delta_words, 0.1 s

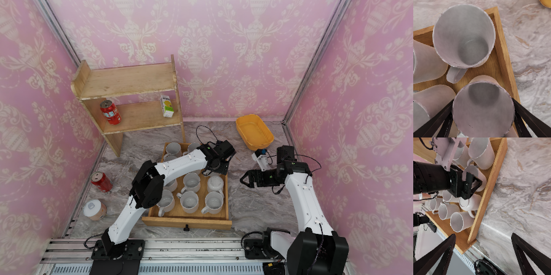R 182 719 356, -55 78 29, 83 48 29, 94. L 35 808 475, 7 91 41, 96 5 -28, 88. Camera 890, 0 77 63, 100 1 0

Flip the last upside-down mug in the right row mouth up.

R left 3 down 4 away 4 tipnear 2 ccw 1 tipright 7 open 1 L up 52 near 5 cw 1 tipright 2 open 1
